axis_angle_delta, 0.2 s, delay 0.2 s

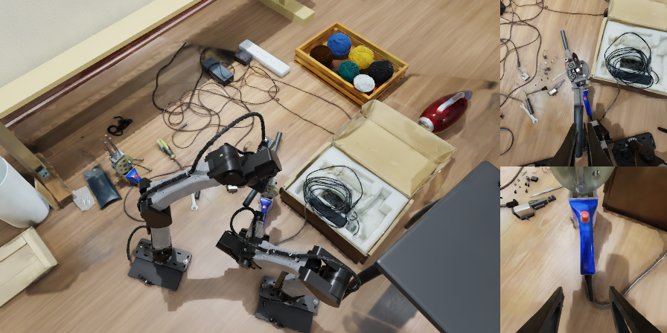R 153 -70 68, 70 3 -71, 2 -100 -3, 54. L 239 -55 330, 53 -14 -84, -24 -97 1, 14. Camera -264 -190 1260, 48 16 -86, 29 -96 -1

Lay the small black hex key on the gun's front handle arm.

right position: 0.0 0.0 0.0; gripper: 5.5
left position: 0.2 0.4 0.0; rotation: 0.46 -0.58 0.67 1.9; gripper: 1.4
